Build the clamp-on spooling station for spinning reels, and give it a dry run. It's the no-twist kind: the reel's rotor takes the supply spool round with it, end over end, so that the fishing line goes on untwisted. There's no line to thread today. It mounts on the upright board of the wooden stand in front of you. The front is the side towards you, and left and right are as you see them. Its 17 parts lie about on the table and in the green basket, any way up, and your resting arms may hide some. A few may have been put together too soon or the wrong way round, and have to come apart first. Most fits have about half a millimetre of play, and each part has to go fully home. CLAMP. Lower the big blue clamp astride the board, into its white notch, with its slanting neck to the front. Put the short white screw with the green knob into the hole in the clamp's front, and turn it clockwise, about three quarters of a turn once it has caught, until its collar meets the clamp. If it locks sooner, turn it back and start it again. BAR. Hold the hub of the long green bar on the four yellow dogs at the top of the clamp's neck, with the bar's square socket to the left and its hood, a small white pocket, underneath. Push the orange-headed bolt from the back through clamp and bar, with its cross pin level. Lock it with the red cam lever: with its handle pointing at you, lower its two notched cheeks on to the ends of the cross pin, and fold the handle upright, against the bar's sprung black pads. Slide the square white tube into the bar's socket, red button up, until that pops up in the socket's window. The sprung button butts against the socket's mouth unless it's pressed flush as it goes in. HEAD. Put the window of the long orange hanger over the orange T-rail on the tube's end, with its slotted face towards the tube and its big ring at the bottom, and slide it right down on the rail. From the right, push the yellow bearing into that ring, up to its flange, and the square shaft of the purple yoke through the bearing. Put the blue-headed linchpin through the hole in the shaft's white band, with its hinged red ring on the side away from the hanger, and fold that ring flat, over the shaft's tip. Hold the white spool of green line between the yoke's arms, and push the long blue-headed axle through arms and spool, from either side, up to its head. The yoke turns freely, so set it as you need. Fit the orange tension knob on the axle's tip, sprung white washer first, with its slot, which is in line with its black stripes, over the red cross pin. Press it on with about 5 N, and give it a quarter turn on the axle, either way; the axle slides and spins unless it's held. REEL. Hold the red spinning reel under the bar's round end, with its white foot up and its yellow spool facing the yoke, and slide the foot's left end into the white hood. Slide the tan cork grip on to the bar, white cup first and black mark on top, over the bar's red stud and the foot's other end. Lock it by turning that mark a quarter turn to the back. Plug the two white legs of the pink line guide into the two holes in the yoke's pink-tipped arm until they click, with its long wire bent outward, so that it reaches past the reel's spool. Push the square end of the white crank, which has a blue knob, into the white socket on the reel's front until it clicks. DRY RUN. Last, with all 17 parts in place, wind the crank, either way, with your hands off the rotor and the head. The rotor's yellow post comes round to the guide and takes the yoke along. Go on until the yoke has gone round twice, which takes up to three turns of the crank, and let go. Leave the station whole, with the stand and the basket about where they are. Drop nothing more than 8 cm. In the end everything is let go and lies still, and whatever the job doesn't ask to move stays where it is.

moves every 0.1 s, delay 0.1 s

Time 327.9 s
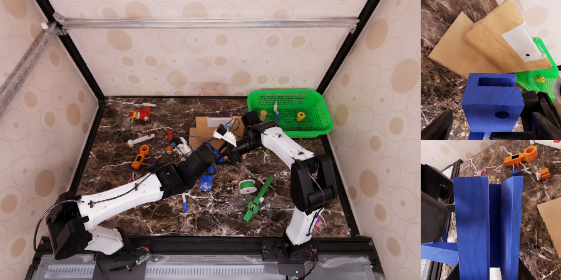C558 R501692351416550480508549587041 L489682351524560576567433532081

L504505506500501500500
L504502505
L504498504
L503497504
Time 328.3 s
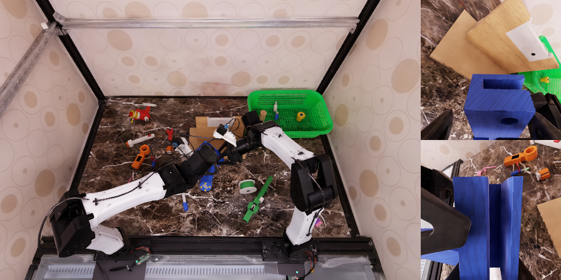C558 R501692351416550480508549587041 L490684351523562575568434533081

L503497504
L502498503
L502499502
hold
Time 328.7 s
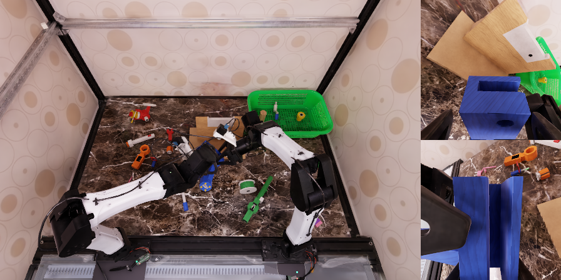C558 R501692351416550480508549587041 L490684352524561576567433532081

hold
hold
hold
L500500500499500500460
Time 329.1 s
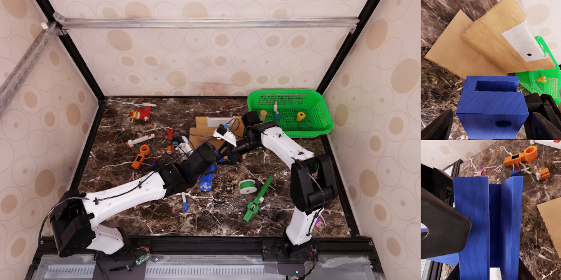C558 R501692351416550480508549587041 L491684352525560576567433531081

L500500500499500500460
L499500500500500500460
L499500499500500500460
L499500499500500500460
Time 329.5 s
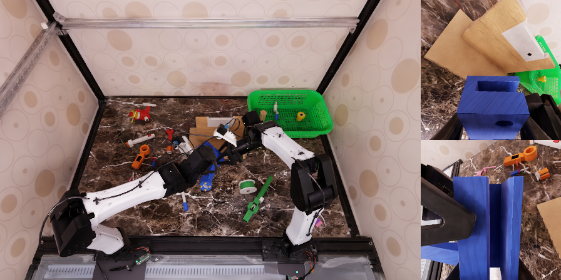C558 R501692351415550480508549587041 L491684352525561575568433531056

L499500499500500500460
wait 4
R500500500500500500534
R501500500500500500534
R502500496498499499530
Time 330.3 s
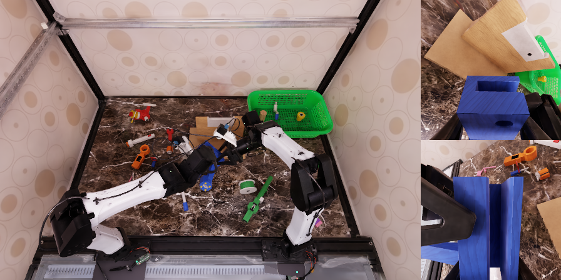C558 R501692351415550480508549587073 L491684352525561575568434531056

R504500492497498499500
R509494495498498499500
R514489499500498500500
R516488503
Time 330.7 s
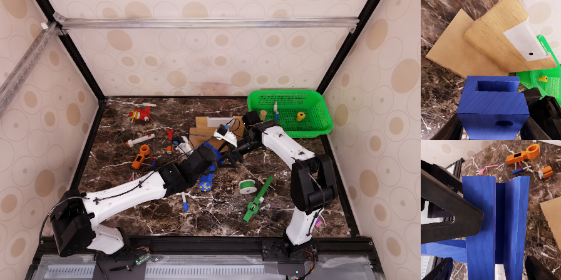C558 R503690350416550479507549587074 L490684352525561575568434532056

R515491503 L500498501
R512496500499499500500 L501497501
R508500498 L501497501
R508504498497500500500 L501497501
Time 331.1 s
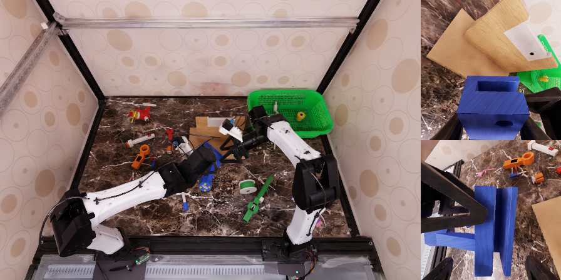C558 R506686352416550481507546589074 L490684352525562575568434532056

R509504500496501500500 L501497501
R510504501496501500500 L501497501
R509503501497501500500 L501497501
R506504500497500500500 L501497501
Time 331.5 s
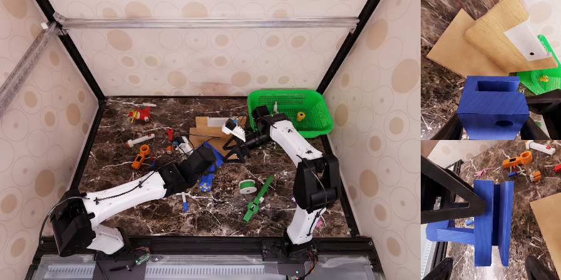C558 R509686353416550482508546588074 L490684352525562575568434532056

R503505499496500500500 L501497501
R502505499496500500500 L500498501
R501505499496500500500 L500498500
R501506499496500500500
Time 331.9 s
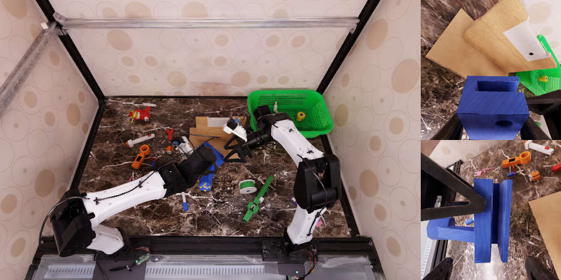C558 R510685353416550482508546589074 L491684352525561575568434531056

R501506499497500500500
R501505500
R501504499
R501502499
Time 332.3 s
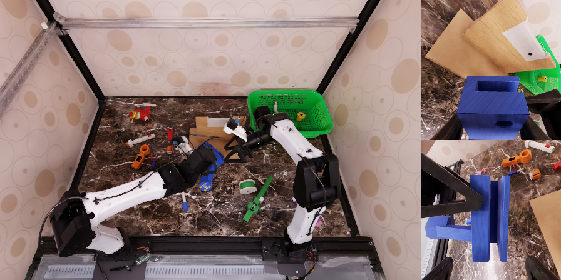C558 R510686353416550481508548588074 L491684352525561575568433531056

hold
hold
hold
hold
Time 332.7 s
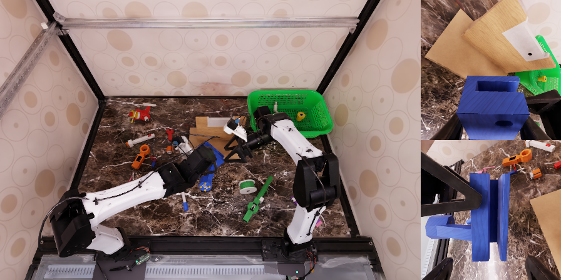C558 R510686353415550480508548587074 L490684352525561575568433531056

R510502503504506498500 L495504498500501505490
R520502506508512497500 L491508497499502510490
R530497504511516497500 L490500502502503517490
R534486504515518497500 L490492507504503523490
R537481504517519497500 L493485511505504526490
